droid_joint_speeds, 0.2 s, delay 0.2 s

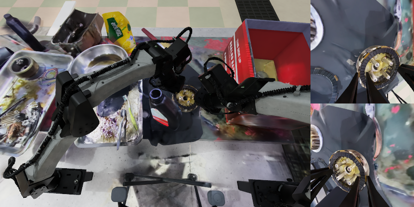R joints 43 106 66 -26 8 72, 319 -136 51, 38 18 -91, -44 -83 -35, 16. L joints -47 149 137 -61 9 -22, 370 -36 49, 9 -34 -94, -45 -85 26, 17. Camera 61 19 572, 42 5 -91, 5 -100 -3

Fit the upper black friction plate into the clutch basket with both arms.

[0.00, 0.02, 0.04, -0.08, 0.01, 0.00, 0.71, 0.00, 0.02, 0.03, -0.02, 0.00, 0.00, 0.70]
